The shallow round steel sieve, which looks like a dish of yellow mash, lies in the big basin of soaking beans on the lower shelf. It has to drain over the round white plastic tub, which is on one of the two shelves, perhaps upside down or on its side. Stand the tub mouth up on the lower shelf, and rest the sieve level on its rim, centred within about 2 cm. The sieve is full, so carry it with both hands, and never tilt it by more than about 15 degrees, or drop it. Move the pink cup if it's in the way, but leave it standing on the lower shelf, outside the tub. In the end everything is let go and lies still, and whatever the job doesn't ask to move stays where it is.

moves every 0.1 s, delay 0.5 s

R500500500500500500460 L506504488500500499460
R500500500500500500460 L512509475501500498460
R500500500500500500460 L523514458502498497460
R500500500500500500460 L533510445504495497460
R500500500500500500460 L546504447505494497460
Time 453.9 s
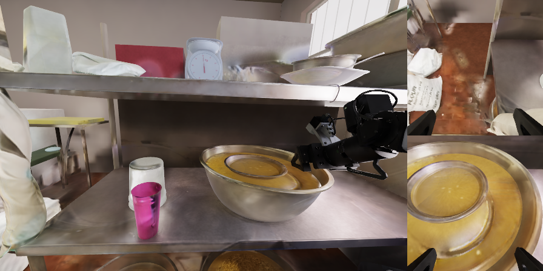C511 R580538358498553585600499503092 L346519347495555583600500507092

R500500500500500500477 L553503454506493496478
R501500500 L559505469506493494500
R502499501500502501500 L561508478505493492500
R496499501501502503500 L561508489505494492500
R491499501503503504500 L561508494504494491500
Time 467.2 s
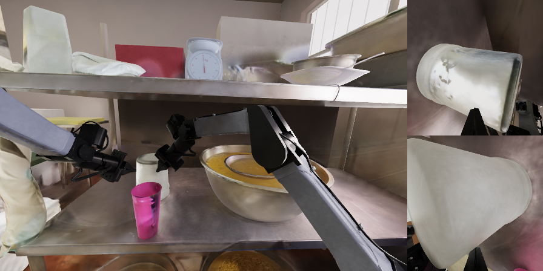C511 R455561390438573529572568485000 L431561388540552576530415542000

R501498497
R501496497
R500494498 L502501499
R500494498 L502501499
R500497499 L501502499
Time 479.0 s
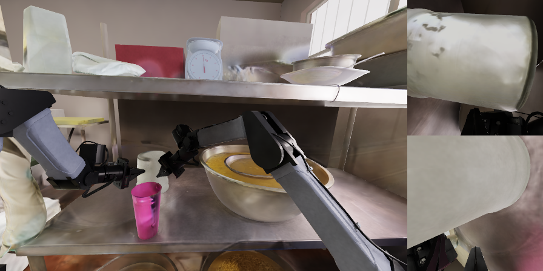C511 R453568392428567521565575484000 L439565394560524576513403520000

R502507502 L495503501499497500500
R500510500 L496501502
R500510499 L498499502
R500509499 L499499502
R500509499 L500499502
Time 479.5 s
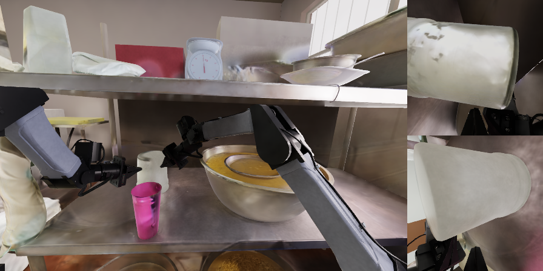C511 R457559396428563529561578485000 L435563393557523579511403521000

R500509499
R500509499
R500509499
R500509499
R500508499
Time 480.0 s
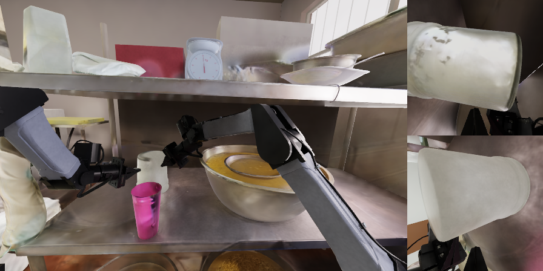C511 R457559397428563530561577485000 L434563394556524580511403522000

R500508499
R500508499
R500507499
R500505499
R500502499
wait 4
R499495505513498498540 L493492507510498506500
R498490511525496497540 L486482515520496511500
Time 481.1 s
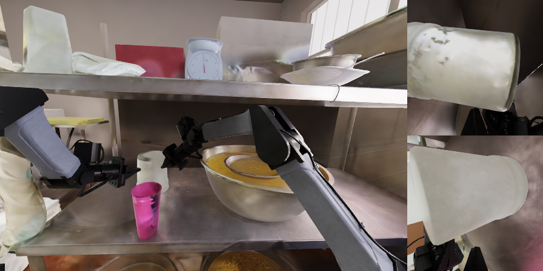C511 R457561397428564529562577484000 L434563394556524580511403521000

R499489511536494495540 L478480521528494516500
R500483509542492494540 L473480525532492518500
R498469504546490495539 L475486527530494520500
R495453502549489497519 L479489529528497522500
R495446502550489498500 L487490534526502524500
R496448503549490498500 L493493537524506525500
R494456505547490496500 L502495536522512524500
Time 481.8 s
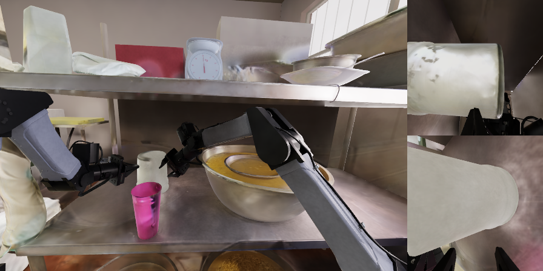C511 R460571398434565537570571500067 L429561399550514585520402505000

R493463506545491494500 L510498532520517522500
R488465509544491493500 L517500525517522519500
R484470511543492492500 L522503519514525517500
R483479511540492492500 L523506514511525514500
R483495510535493491500 L522510512507523512500
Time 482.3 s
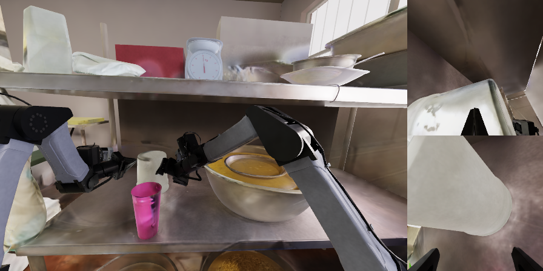C511 R460572396434553552575552541085 L422559415548501588543413477000

R486502507527495492500 L518514509503519509500
R488497506522496495500 L514516507500515507500
R489489504517497499500 L511516506499511505500
R489484504513498502500 L509515506499509503500
R490481503510499504500 L507516503497506502500
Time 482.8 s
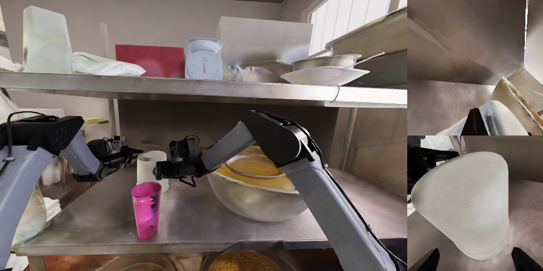C511 R456569399432536564572519567086 L427554427568492573550432446000

R491481502508499504500 L506518500495505501500
R492481501507499505500 L506518498494504501500
R492481501507499505500 L505517498495503500500
R492482500506499505500 L505517498495503500500
R493483500506500505500 L505517498495503500500
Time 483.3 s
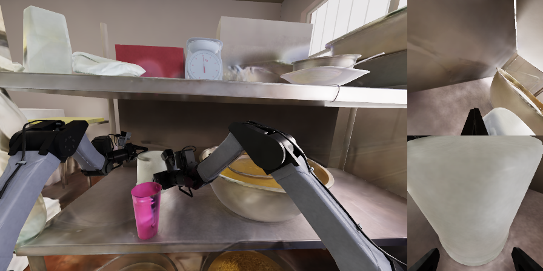C511 R454575401432535565570503571086 L429552431576492564547440436000

R494485500505500504500 L504515499495502500500
R496489500503500503500 L504510499496501500500
R498493501 L503505499
R500497502 L502502499
hold
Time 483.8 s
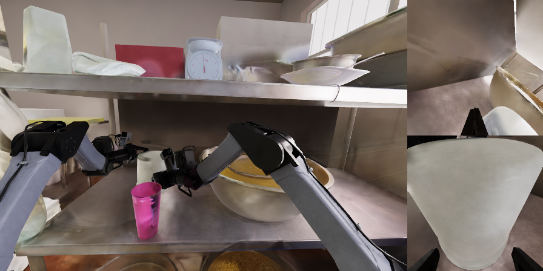C511 R453573401432532566570502572086 L430554431578493563546439436000

hold
R501502500
R501502500
R501502500
R501502500
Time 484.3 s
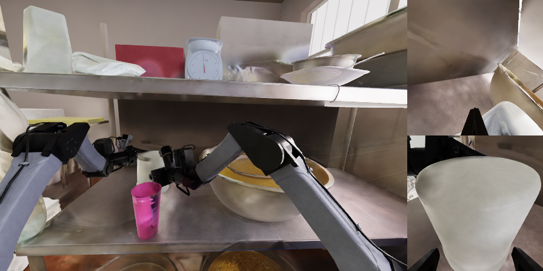C511 R452570401431527567569501572086 L430557431578495562546437438000

R501502500
R501502500
R501502500
R501502500
R501502500 L500498500
R501502500 L500498500
R501502501 L503498497502500500500
R500503502 L506498494
R498502503 L509496491503500500500
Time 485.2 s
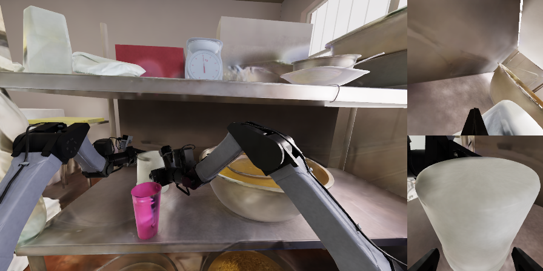C511 R452570401431527567570501572086 L430557431578496562546436438000

R496502504 L511489490505500500500
R498501502 L513478488508501500500
R500500499500500500500 L514468486510502499500
R502500495 L519459482511506497500
R505499492500500500500 L524453479512509495500
R508499490 L530452475512512495500
R511499487 L535452471512515495500
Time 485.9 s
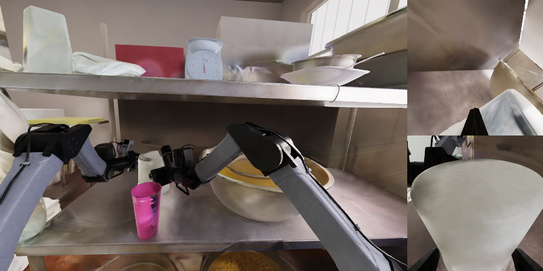C511 R451570402432527568571501571086 L432563427578498563545433441000

R511499485498500498500 L538454470510516497500
R511499484 L538458469509516499500
R510499485 L536463470507515501500
R509500484498500499500 L535468471507514501500
R506500485 L531473474506513501500
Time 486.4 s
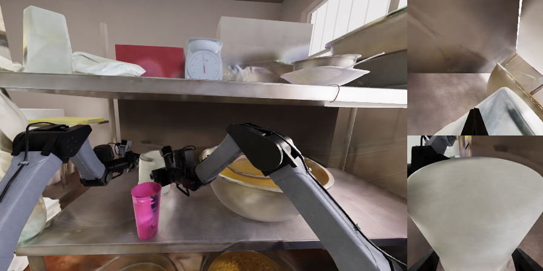C511 R453570402432525569571501570086 L433559424577491563542433439000

R505498486498499499500 L527477477505511501500
R501492487 L520482482504509501500
R499487488 L514485486503507501500
R498486489500497501500 L511486489503506500500
R497486489500497501500 L511486489502506500500
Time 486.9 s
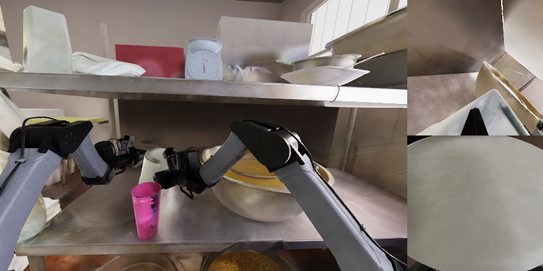C511 R458573399435529570573500568086 L441552418582487556536435433000

R497485489500497502500 L511486490502506500500
R497485490500497502500 L511486490503506501500
R497486491500497502500 L508487492503504501500
R495485493501497502500 L504490495
R494485495502497503500 L500493499
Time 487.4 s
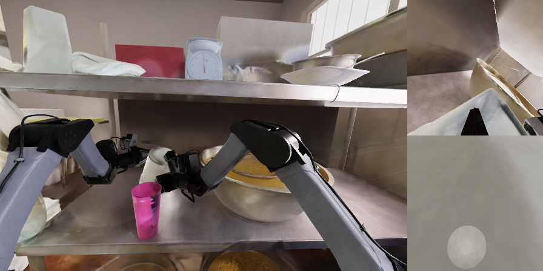C511 R459575398436530570574500568086 L443551416584487553534436431000

R495486497502498503500 L497496502
R497486500502499503500 L497498503
R497487501502499503500 L497499503
R497487501503499503500 L497499503
R497488502503499503500 L497500503
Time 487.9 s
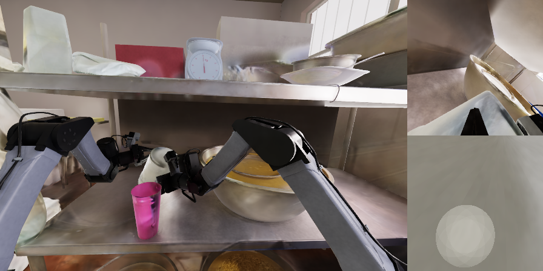C511 R459575396435533569573500568086 L447548413587487548530438428000

R497489502503499503500 L498501502
R497489502503499503500 L498501502
R498489502503499503500 L498501502
R498490502503500503500 L498501502
R498490502503500502500 L499501502
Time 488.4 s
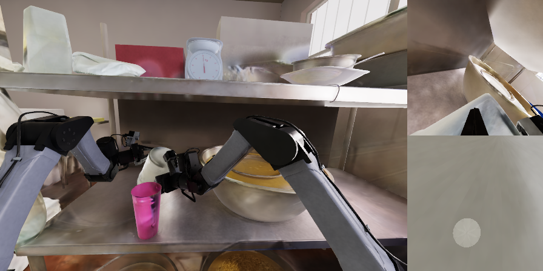C511 R459574395435533568573501569086 L447548413587487548530438428000

R499492503502500502500
R499492502
R499493502
R499493502
R499494502
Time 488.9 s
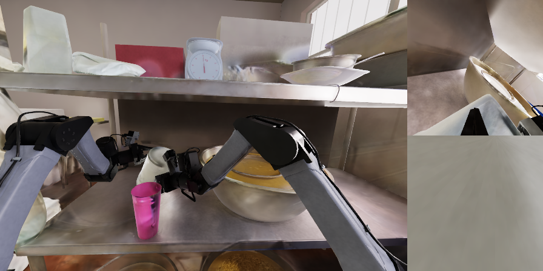C511 R458573395434532568572501569086 L446547413586487549531438428000

R499494502 L501502500
R499494502 L501502500
R499494502 L501502500
R499494502 L501501500
R499495502 L501502500
R499495501 L501502500
R499495501 L501502500
R499495501 L501502500
R499496501 L501502500
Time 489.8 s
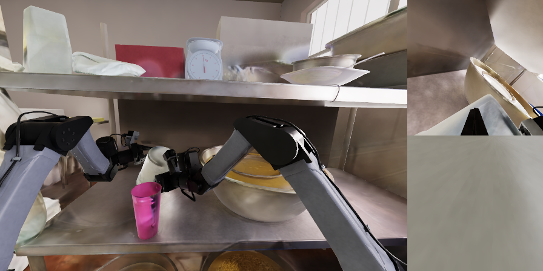C511 R458573395434531568572501569086 L446547414586486549531438428000

R499496501 L501502500
R499496501 L501502500
R499496501 L501502500
R499496501 L501502500
R499496501 L501502500
R500496501 L501502499
R500497501 L501503499
R504495499501501501500 L506501495499503500500
R508493497501503500500 L512499490499506500500
R513491491 L515499486499506501500
R518489486 L519499483498506502500
R521490483500503500500 L523501478498507502500
R521495482500503500500 L526505475497508502500
R521502482499503500500 L526510474496508503500
R520506483500503500500 L526513474495508503500
R519509484500504500500 L522511477496508502500
R518510485500504500500 L519509481496507501500
R519517485499504499500 L512506482496507501500
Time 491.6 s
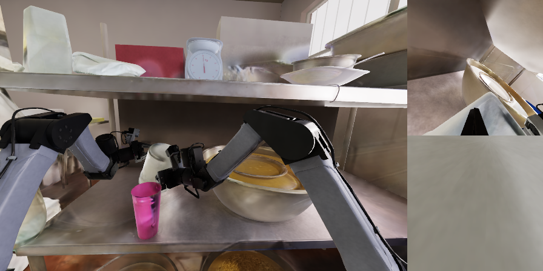C511 R463566391434530568572501569086 L449543411587486548531440426000

R520524485498504498500 L508502481497506501500
R521535484496504497500 L504497480498506501500
R523546483494504495500 L501493479499506501500
R525558483491505492500 L499493481500505501500
R526568482489505490500 L497492484501504501500
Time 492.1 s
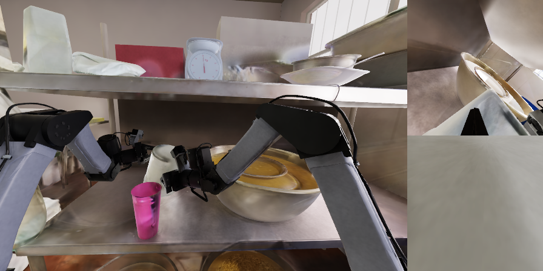C511 R469566385434530569572501569086 L453546406588488545529438427000

R527575483487505487500 L496491489
R528583484485506485500 L495489492
R528589484483506483500 L494488495
R529598483482506482500 L493487496503499499500
R531603481480506480500 L493487497503498499500
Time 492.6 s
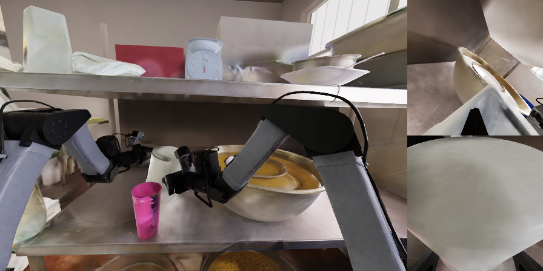C511 R471564381431521570571501570086 L454547401590491542527436428000

R533606480479506479500 L493487497503498499500
R536608477478506477500 L494487498503498499500
R540607474477506477500 L495489500503498499500
R543603471477506476500 L495493500
R545594469477506476500 L495497501
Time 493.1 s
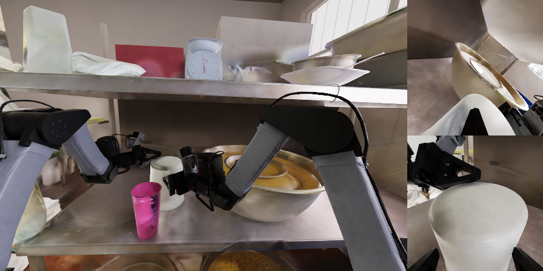C511 R472562379430514570571502570086 L455548400591492540525436428000

R544580470478506477500 L496499501
R543567471479506479500 L498499501
R539562475480506480500
R536567477479506479500
R533581481478506477500
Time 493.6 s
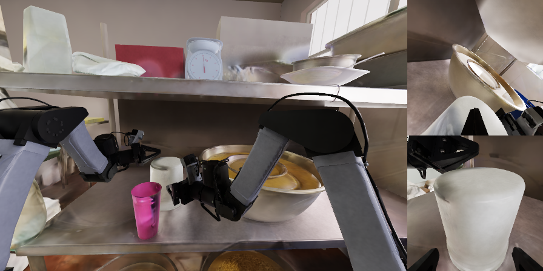C511 R478569374431520569571501570086 L454545399591490540525437426000

R530592483476506475500
R529600484475506474500
R529601484475506474500
R529599485476506475500
R529598485476506475500
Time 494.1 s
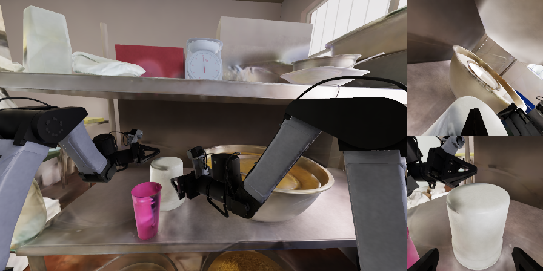C511 R481556371430512570571502571086 L454544399591490540525438426000

R526592486477506477500
R521578489480505479500
R516562491484503483500
R512542493489502487500
R508528494492501491500
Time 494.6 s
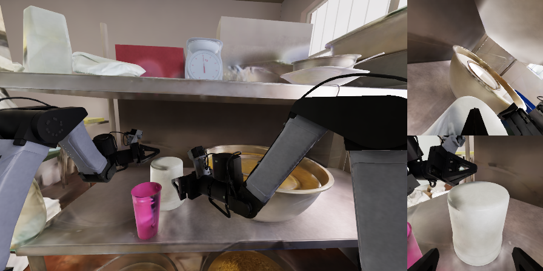C511 R484564369432520570572502570086 L454544399591490540525438426000

R506520495494500493500
R504514496496499495500
R502509497498499497500
R500505498
hold
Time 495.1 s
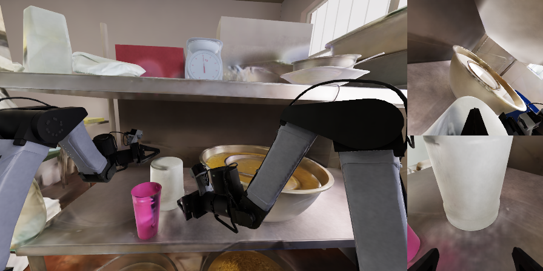C511 R488578367438537569575501566086 L454544399591490540525438426000

hold
R499498500
R499497500
R499498500
R499498500
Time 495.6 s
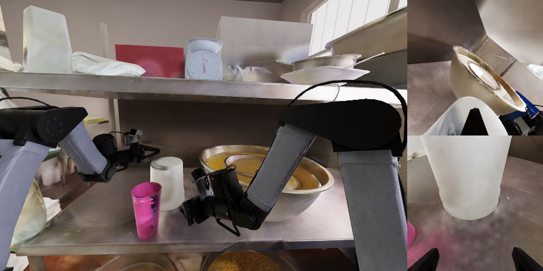C511 R489582366440542568575501566086 L454544399591490540526438426000

R499497500
R499497501
R499497501
R500497501
R493493505502498502500 L495506509499497501500
R486488509503497503500 L490512518498494502500
R477481517505495505500 L482518530498490502500
R468473525507494507500 L475522540498488503500
R464470528507494508500 L471527545498486503500
R465470529507495508500 L471534544496486503500
R470477529505496506500 L476535538496488503500
R473483529504497505500 L478534534497490503500
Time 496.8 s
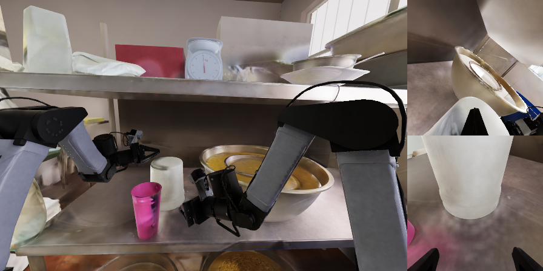C511 R487581367439541567574500567086 L453545401590490543528437428000

R476491527502498502500 L483528527498493503500
R478497525 L486524521499495502500
R479500524 L491518514499497502500
R479501524 L494515509
R479499523 L495513507
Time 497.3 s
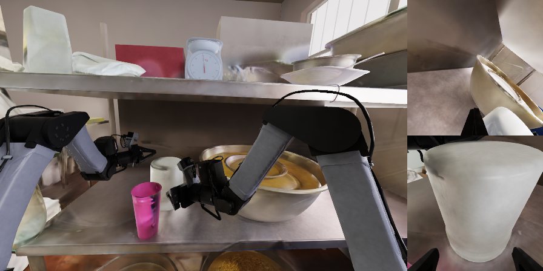C511 R474572377432530567570500571086 L444551415582493556540437434000

R480499522 L495512507
R484498519499499500500 L495512506
R487498516 L495512506
R490498513499499501500 L496512505
R491497512 L497509503
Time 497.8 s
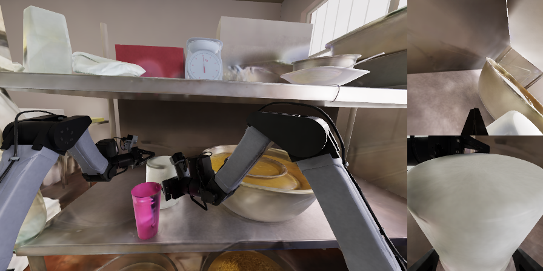C511 R464571387431528567570500571086 L442554418580494560543437436000

R494498510 L499504501
R496498508
R497499507
R498498506
R499499505
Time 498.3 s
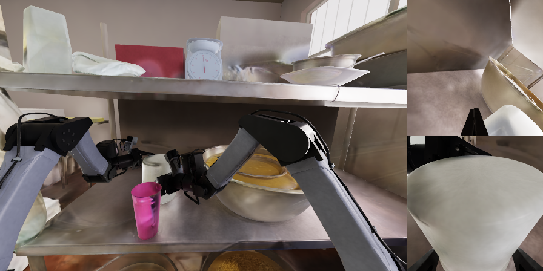C511 R460571390431528567570500572086 L441557420580496560544436437000

R500500503
R500500502
hold
hold
hold
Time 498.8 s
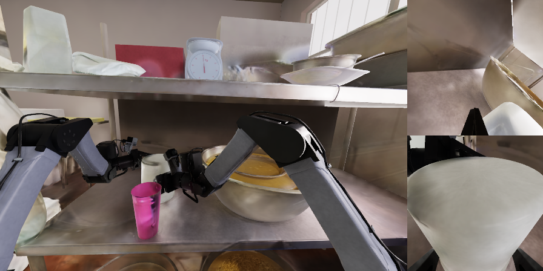C511 R459571392430528566569501572086 L441557420580496560545437437000

L503499496
L505498493502500500500
R500499501501501501500 L509497489
L512497486
R502497500 L516490482505501500500
R503495498502502502500 L518480481509502501500
R507492495503502503500 L522469478514505502500
R510492492503503503500 L528461473518508502500
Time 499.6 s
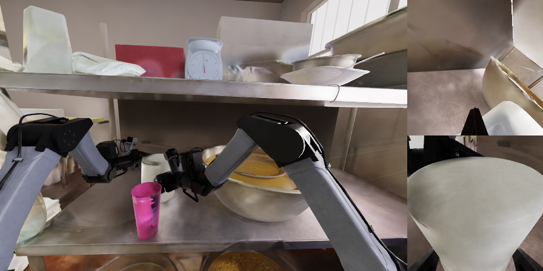C511 R459571392430528566569501572086 L441558419580496560545436437000

R513491488503503503500 L535457468520511503500
R515490486503503503500 L538456464522513504500
R516489485503503503500 L541457460522514506500
R515484485505503504500 L541461459522513507500
R514479485506503505500 L539467458520512507500
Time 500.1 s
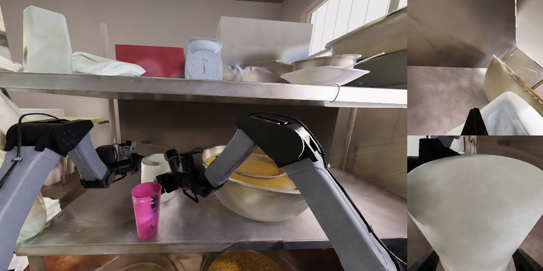C511 R460572391430527566569501572086 L441559416578494562546438437000

R514475485507503506500 L537472459519511507500
R513470486508503507500 L534478460515511506500
R513472485508504507500 L535482460511511505500
R512475484508503507500 L537487459506512505500
R511479483508503507500 L538491458502512505500
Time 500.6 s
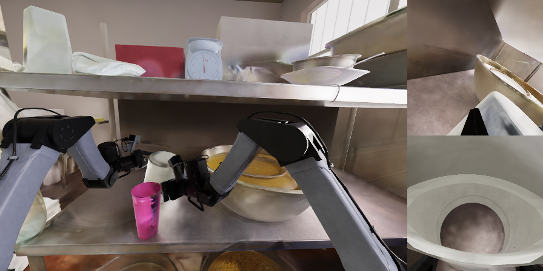C511 R466577387432529568571501570086 L452551407584488553542454422000

R510482484507502507500 L536494459500510506500
R509484484506502506500 L532498463498508507500
R508486486506501505500 L527500467497506506500
R507488487505501504500 L524501470497505506500
R505489489504501503500 L518500475497504504500
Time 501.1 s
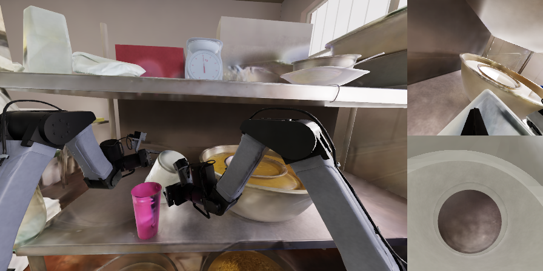C511 R471577383433525570573501569086 L461547398588487546539463416000

R503490490504501503500 L514498478498504502500
R502489492504501503500 L510498483498503501500
R502487493504501503500 L508498485498502501500
R502487494504501503500 L508498486498502501500
R501487495504501503500 L507498487498502501500
